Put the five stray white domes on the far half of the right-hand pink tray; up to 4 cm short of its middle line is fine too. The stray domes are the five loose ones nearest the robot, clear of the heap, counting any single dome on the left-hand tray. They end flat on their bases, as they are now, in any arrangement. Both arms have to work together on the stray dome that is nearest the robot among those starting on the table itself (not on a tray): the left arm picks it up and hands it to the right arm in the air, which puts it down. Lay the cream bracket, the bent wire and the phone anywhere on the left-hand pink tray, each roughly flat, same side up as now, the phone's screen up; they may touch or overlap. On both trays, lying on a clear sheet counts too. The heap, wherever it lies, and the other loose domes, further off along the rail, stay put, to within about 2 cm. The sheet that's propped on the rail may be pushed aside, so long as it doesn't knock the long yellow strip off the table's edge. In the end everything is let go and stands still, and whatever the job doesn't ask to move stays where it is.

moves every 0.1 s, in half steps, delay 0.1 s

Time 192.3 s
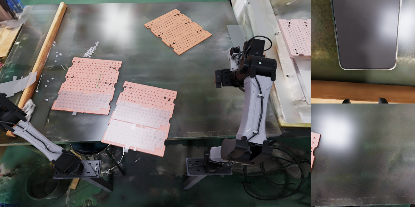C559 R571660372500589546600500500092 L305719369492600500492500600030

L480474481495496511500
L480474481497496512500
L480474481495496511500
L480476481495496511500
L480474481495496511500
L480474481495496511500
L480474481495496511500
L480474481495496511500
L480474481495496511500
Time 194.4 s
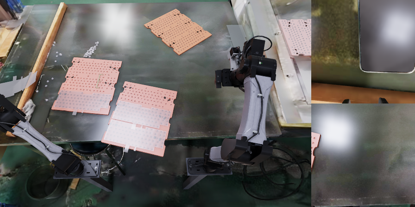C559 R571660372500589546600500500092 L303718366489599497490502599039

L464512533501500513540
L460532538498500510523
L467558536495500505514
L475576529492500500500
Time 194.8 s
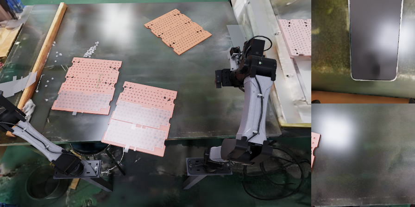C559 R571660372500589546600500500092 L296714369480598500488498599091

L489580520493502496500
L492572519495502497500
L494566517
L496570516
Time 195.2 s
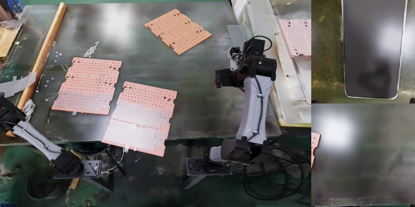C559 R571660372500589546600500500092 L294720370480598498487499599092

L501568513495504497500
L506574510495504495500
L506574510495504495500
L504566511495504495500
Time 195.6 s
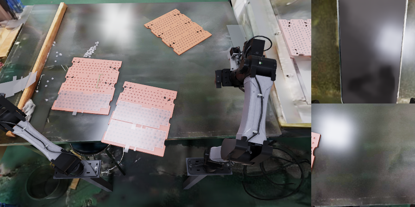C559 R571660372500589546600500500092 L293723371479598498487499599092

L501558513497504495500
L504560511497504495500
L504566509495504495500
L508566508494504492500
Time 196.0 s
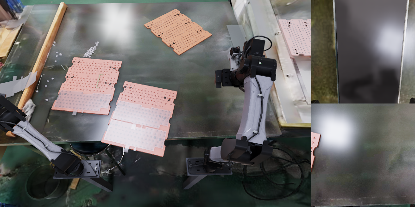C559 R571660372500589546600500500092 L292725371478597499487498599092

L508562508494504492500
L509558506494504492500
L509554506495504493500
L509552506495504495500
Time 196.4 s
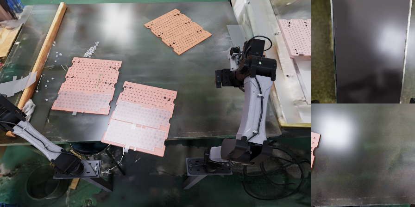C559 R571660372500589546600500500092 L292726371478598499487499599092

L510552509495504493500
L513550507494504492500
L511546507495504493500
L511548507495504493500
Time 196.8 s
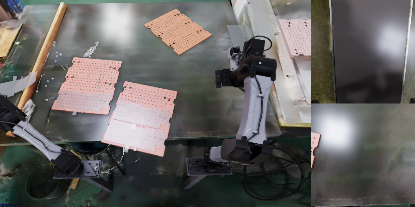C559 R571660372500589546600500500092 L292727371478598499487498599092

L511548507495504493500
L510548509495504493500
L510546509495504493500
L510546509495504493500
L510546509495504493500
L510548509495504493500
L510548509495504493500
L509542506495504495500
L507534506497504495500
L506532508497504497500
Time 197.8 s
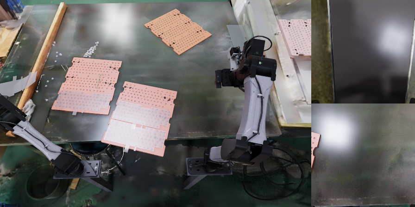C559 R571660372500589546600500500092 L292729371479598498487499599092

L509532506497504495500
L509532506497504495500
L509532506495504495500
L509532506497504495500
L509532506497504495500
L509532506497504495500
L512534509495504495500
L517534514495506495500
L515532514495506495500
L514532511495506495500
L512534509495504495500
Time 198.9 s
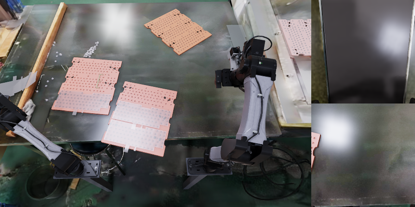C559 R571660372500589546600500500092 L293730373480598498488500599092

L511536505495504495500
L510536502495504495500
L509530504497504495500
L509530504495504495500
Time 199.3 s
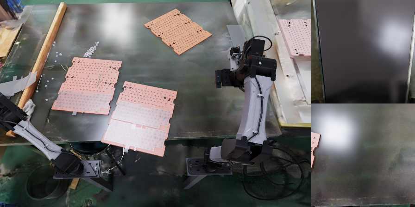C559 R571660372500589546600500500092 L293732373480598497488500599092

L512530503495504495500
L512528503495502495500
L509524504497502495500
L509522504497504497500
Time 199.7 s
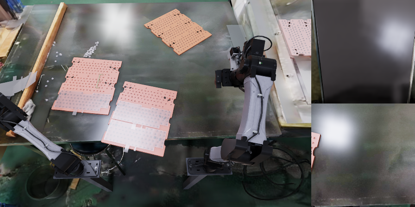C559 R571660372500589546600500500092 L293733373481598497488501599092

L509522504497504497500
L509522504497504495500
L510522502497504495500
L512522503497504495500
L512522503497504495500
L512522503497502495500
L512522503497502495500
L512522503497504495500
L512522503497504495500
L512522503497504495500
L512522503497504495500
L510522502497502495500
L510522502497502495500
L510522502497502495500
L510522502497502495500
L510522502497502495500
L510522502497502495500
L510522502497502495460
L510520502497502497460
L511520498495502495460
L509520498497502495460
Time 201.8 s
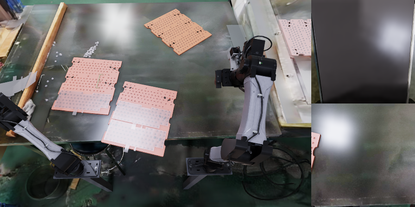C559 R571660372500589546600500500092 L293733374480598497489500599079

L509520496497502495460
L509520498497502495490
L511520496495500495490
L511520496495502495490
L511520496495502495490
L509520496497500495490
L509520496497500495490
L509520496497502495490
L511520496495502495490
L509486498500502500490
L506450499505502507490
L502418502509500512490
L497384505514500518490
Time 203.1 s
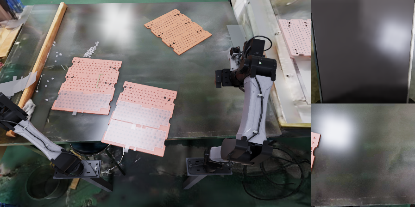C559 R571660372500589546600500500092 L293733374479598497489500599079

L489352512519500525490
L487352511521500525490
L485360511519500525490
L485344513522500528490
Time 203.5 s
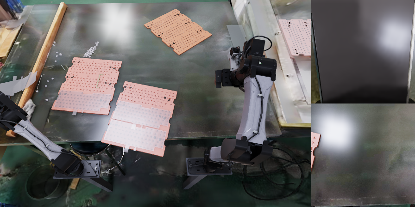C559 R571660372500589546600500500092 L294728374477597499489499599079

L494320519525502532490
L496332518522502528490
L496348516520502527490
L500330518524504530490
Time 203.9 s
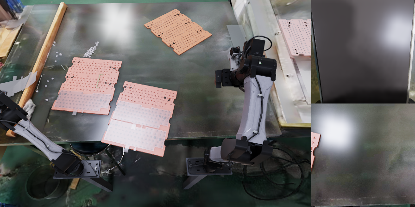C559 R571660372500589546600500500092 L294719375472596503491494599079

L497348514523502526490
L496360509521502525490
L518348521520510527490
L539336534522520528490
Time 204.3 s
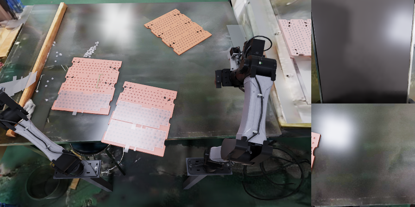C559 R571660372500589546600500500092 L295712377469595506492491599079

L536348531520518527490
L519362525521514525490
L528384523517520522490
L546402525512532517490
